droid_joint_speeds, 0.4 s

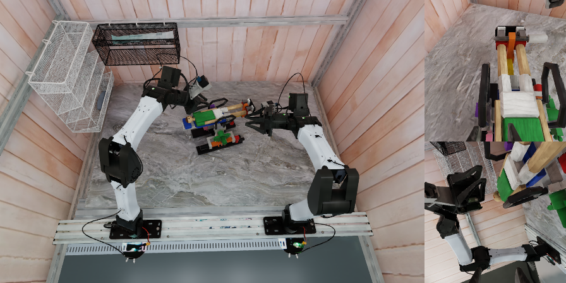R joints 0 84 65 -26 -73 62, 333 -143 263, 20 96 -21, -32 -14 -94, 30. L joints -22 113 109 -43 39 35, 436 15 246, 26 -78 -57, -95 -30 -1, 24. Camera -148 -5 966, 49 0 -87, -2 -100 -1

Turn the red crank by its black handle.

[-0.25, -0.16, -0.82, 0.61, 0.06, -0.02, 0.62, -0.15, -0.66, -0.95, 0.69, -0.37, -0.35, 0.74]
